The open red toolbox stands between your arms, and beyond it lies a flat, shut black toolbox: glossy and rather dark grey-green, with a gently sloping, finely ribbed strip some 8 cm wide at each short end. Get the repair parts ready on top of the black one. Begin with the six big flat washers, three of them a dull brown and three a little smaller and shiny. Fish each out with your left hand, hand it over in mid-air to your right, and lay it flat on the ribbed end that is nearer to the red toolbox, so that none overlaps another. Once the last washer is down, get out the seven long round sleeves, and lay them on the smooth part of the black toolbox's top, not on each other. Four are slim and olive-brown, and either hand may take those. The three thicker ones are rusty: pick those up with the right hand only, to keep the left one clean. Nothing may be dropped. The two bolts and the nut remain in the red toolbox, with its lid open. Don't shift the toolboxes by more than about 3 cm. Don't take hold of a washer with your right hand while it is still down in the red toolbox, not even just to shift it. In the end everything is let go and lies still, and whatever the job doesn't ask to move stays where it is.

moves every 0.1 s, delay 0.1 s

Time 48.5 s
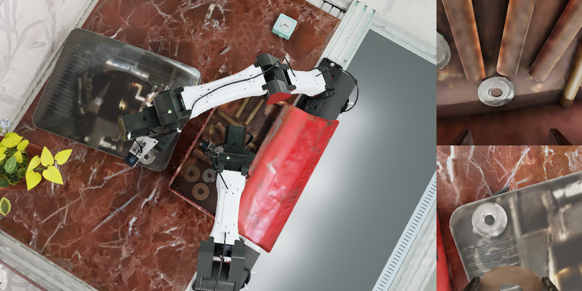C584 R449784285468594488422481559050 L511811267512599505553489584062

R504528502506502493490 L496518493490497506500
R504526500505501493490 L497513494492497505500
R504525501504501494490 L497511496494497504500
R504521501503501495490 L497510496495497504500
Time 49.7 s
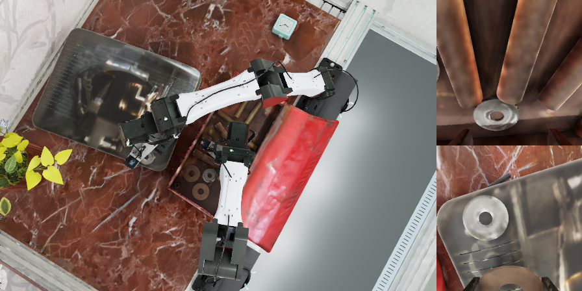C584 R449791285471595494422480560050 L511817268509600501553494585062

R505518501501500495490 L496507489494498503500
R504516501501500495490 L496506489494498502500
R503512500501500497490 L497504490495498502500
R502505500 L498502493496499501500
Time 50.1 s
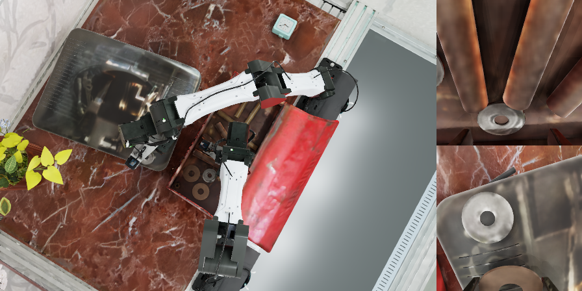C584 R450795285475597495422482560050 L510819266507600498552498586062

R502499500 L499500495
R501496499 L500500497
R501496499
R500496500
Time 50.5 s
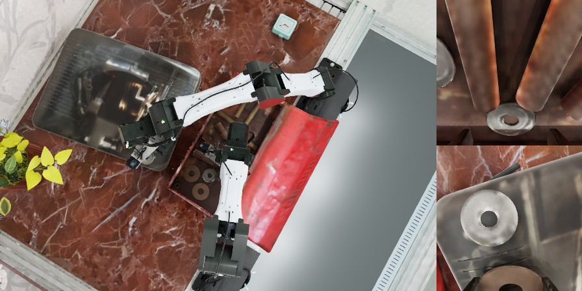C584 R450796285475597495422483560050 L510819265506600495551501586062

R500496500
R500496500
R500496500
R500497501
R500497500
R500497500
R500496500
R500496500
R500496500
R500496500
R500497500
R500497500
R499496499 L499500503
R498495498 L497501504
R498497498 L497504504
R498499498 L498506504
